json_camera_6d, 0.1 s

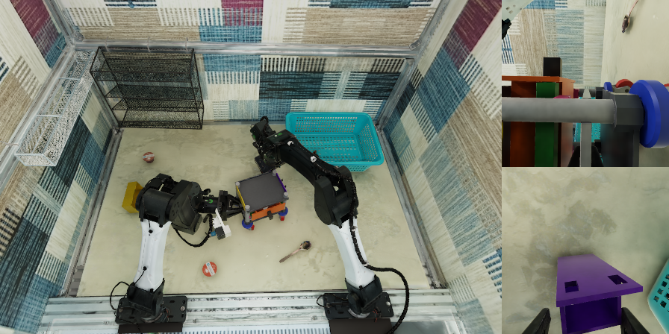R 72 -8 1119, 2 24 97, 87 -48 10, 56. L -18 135 1008, 100 6 -2, -2 58 81, 6. Camera 982, 1 -57 -82
{"right": {"position": [0.072, -0.008, 1.119], "rotation": [-0.492, -0.843, 0.216, 0.870, -0.482, 0.103], "gripper": 0.056}, "left": {"position": [-0.018, 0.135, 1.008], "rotation": [-0.055, 0.812, -0.582, -0.017, 0.582, 0.813], "gripper": 0.006}}

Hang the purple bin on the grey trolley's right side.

{"right": {"position": [0.069, -0.013, 1.126], "rotation": [-0.490, -0.854, 0.176, 0.872, -0.478, 0.107], "gripper": 0.056}, "left": {"position": [-0.019, 0.135, 1.008], "rotation": [-0.055, 0.812, -0.582, -0.017, 0.582, 0.813], "gripper": 0.000}}
